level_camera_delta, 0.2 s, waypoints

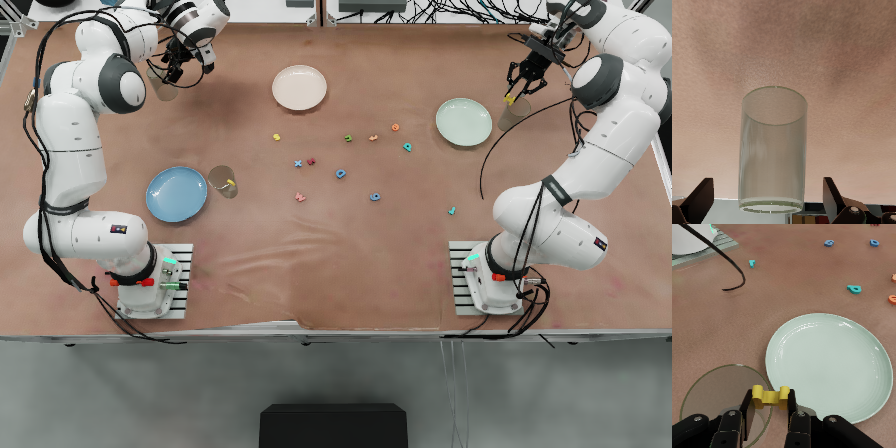R 599 1069 830, -46 70 -55, -77 0 64, 30. L -588 1093 940, -72 68 -13, 18 0 -98, 89. Camera 1193, 1 94 33, 100 -1 0

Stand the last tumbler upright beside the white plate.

R501500500500500501484 L477519494500500501501
